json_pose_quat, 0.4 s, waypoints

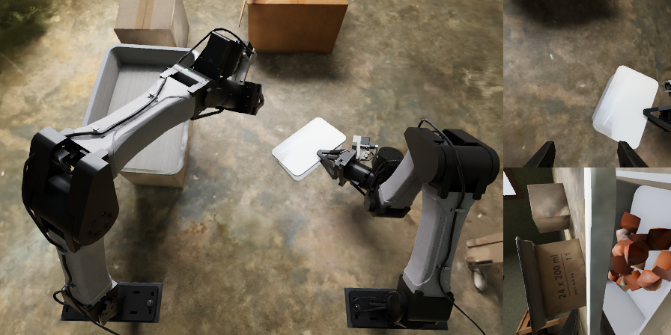R 386 -187 95, 59 75 -31, -24 -20 -95, 14. L 460 15 260, 41 -44 -80, -37 -88 30, 54. Camera 54 0 879, 35 1 -94, 2 -100 -1
{"right": {"position": [0.386, -0.187, 0.095], "rotation": [0.561, -0.755, 0.290, -0.175], "gripper": 0.014}, "left": {"position": [0.460, 0.015, 0.260], "rotation": [0.197, 0.937, -0.146, 0.248], "gripper": 0.054}}

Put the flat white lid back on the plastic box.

{"right": {"position": [0.385, -0.187, 0.097], "rotation": [0.562, -0.756, 0.287, -0.173], "gripper": 0.029}, "left": {"gripper": 0.055}}
